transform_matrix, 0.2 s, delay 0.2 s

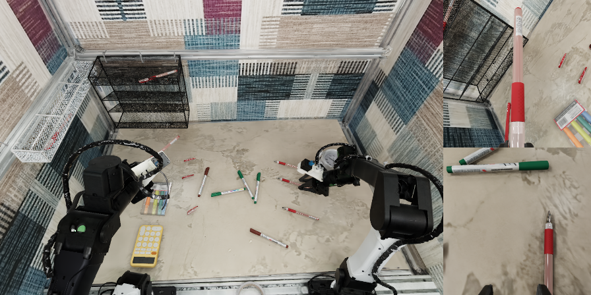R 351 -254 70, 24 68 -69, 95 -31 2, 32. L 265 262 340, 87 -12 -47, -46 -55 -70, 12. Camera -113 56 880, 63 -1 -78, -3 -100 -1
right matrix: 0.202 0.950 0.238 0.351 0.662 -0.311 0.682 -0.254 0.722 0.020 -0.692 0.070; gripper: 0.032
left matrix: 0.176 -0.457 0.872 0.265 -0.826 -0.551 -0.122 0.262 0.536 -0.698 -0.475 0.340; gripper: 0.012

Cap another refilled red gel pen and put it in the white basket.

right matrix: 0.250 0.931 0.267 0.366 0.625 -0.366 0.689 -0.289 0.739 -0.005 -0.673 0.066
left matrix: 0.298 -0.395 0.869 0.262 -0.814 -0.581 0.015 0.308 0.499 -0.712 -0.494 0.381; gripper: 0.000
